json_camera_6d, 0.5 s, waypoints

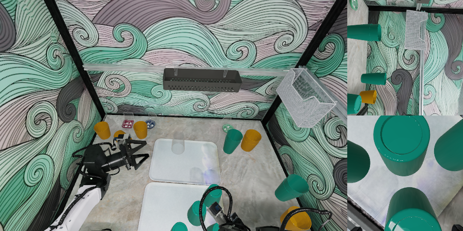R 165 413 590, -31 33 89, 79 -43 43, 78. L -117 141 666, 91 -29 29, 0 -70 -71, 92. Camera 852, 1 -69 -72
{"right": {"position": [0.165, 0.413, 0.590], "rotation": [-0.527, -0.839, 0.134, 0.793, -0.430, 0.432], "gripper": 0.078}, "left": {"position": [-0.117, 0.141, 0.666], "rotation": [-0.416, -0.646, 0.641, 0.001, -0.705, -0.709], "gripper": 0.092}}

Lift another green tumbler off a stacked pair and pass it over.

{"right": {"position": [0.209, 0.309, 0.581], "rotation": [-0.423, -0.901, 0.097, 0.869, -0.373, 0.324], "gripper": 0.079}, "left": {"position": [-0.117, 0.141, 0.666], "rotation": [-0.415, -0.646, 0.640, 0.001, -0.704, -0.710], "gripper": 0.093}}
